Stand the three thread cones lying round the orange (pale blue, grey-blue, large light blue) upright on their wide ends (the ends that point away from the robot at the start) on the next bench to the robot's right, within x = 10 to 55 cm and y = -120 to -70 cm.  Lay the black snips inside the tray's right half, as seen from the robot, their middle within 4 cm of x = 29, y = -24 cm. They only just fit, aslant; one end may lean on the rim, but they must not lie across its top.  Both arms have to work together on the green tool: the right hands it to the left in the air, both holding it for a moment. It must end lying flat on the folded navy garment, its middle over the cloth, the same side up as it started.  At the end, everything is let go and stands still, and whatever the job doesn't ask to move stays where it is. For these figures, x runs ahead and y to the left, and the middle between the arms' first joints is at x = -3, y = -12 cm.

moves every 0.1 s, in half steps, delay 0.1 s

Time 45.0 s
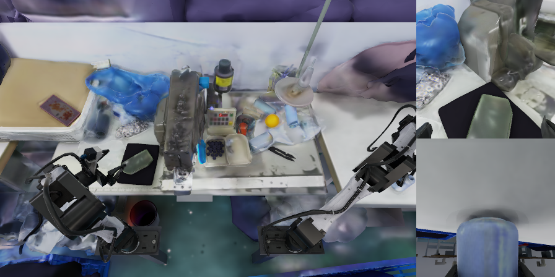C558 R681714331533577444585502553045 L414696351563523574576500436091

hold
hold
hold
R500500500502500501533
R499500502502500501533
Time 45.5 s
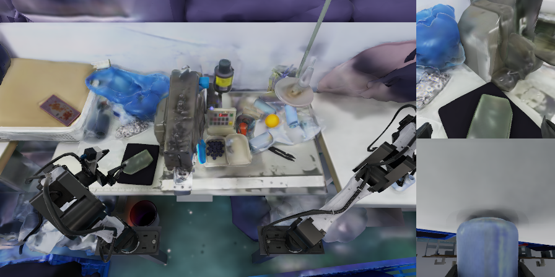C558 R682714331533577445585502553051 L414696351563523574576500436091

R499500502502500501521
hold
hold
hold
R482490521506494502500
R465478543512490504500
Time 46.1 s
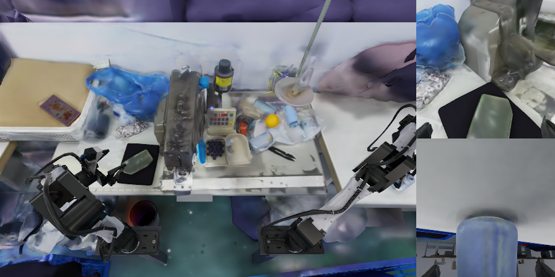C558 R681714331532577445585502553077 L414696351563523574576500436091

R442478557517486510500
R426478565521484516500
R434472551520486513500
R432468544525490514500
R425470539526490515500
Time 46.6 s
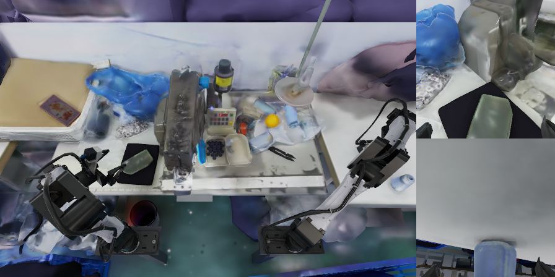C558 R671716341528583452579508560077 L414696351563523574576500436091

R424472541526490515500
R416474542527488518500
R411476541528488519500
R413478535527490518500
R411478535527490518492
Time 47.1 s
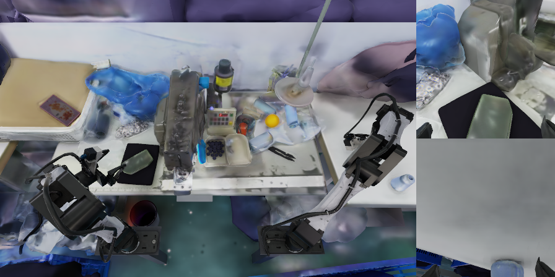C558 R656716348520591465574510566077 L414696351563523574576500436091

R407482533527490520492
R410482530526492519495
R407482530527492520492
R406482529527490520492
R398480528527490520500
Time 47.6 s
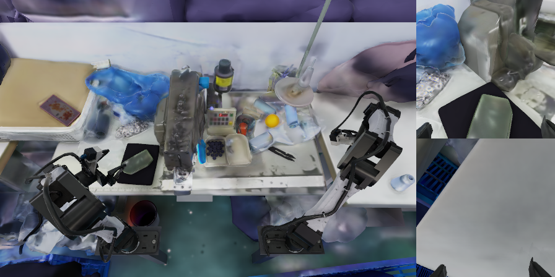C558 R641716353510597477569510572065 L414696351563523574576500436091

R422480521522492517500
R422480521522492517500
R417484520524492518500
R403486522524490521500
R421482518521492516500
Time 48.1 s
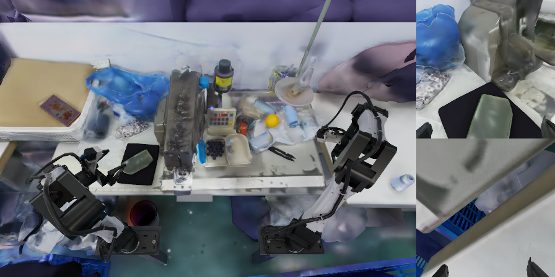C558 R626717357500599487563510577063 L414696351563523574576500436091

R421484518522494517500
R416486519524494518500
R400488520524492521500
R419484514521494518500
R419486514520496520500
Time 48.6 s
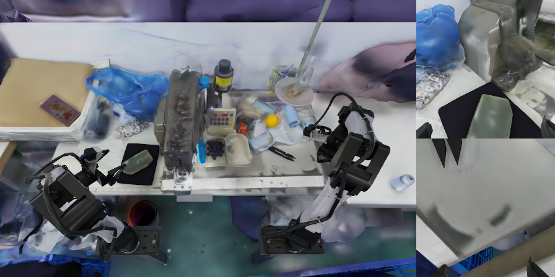C558 R611718361490599497556508583063 L414696351563523574577500436091

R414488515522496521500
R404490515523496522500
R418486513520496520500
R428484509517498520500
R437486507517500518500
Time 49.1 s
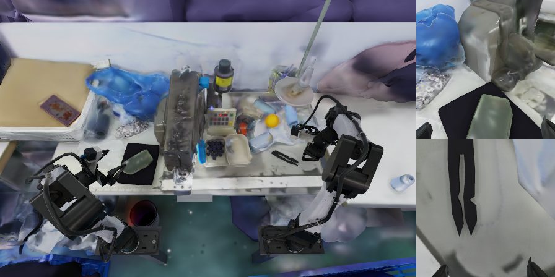C558 R597719364479598506550505586063 L414696351563523574577500436091

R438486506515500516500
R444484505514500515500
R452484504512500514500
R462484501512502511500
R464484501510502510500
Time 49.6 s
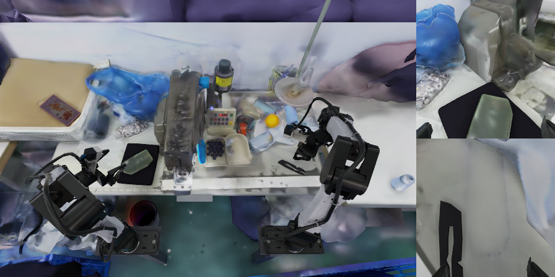C558 R589720366472595511547504588063 L414696351563523574577500436091

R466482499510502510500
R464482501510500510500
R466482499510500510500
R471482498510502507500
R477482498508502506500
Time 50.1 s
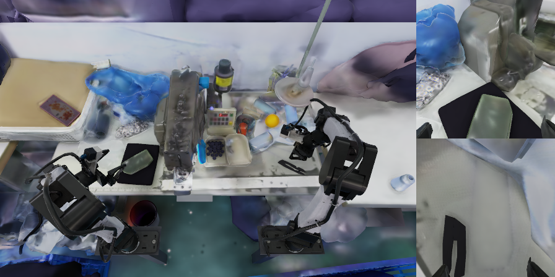C558 R585721367469594513546503589063 L414696351563523574577500436091

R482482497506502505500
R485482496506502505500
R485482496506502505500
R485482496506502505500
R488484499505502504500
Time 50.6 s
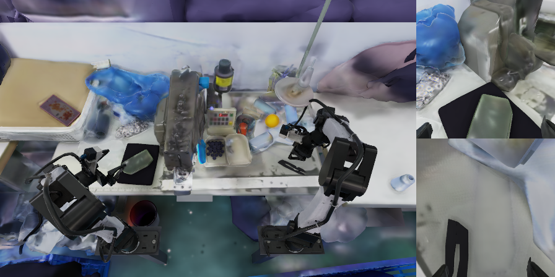C558 R584720367468594514546503589063 L414696351563523574577500436091

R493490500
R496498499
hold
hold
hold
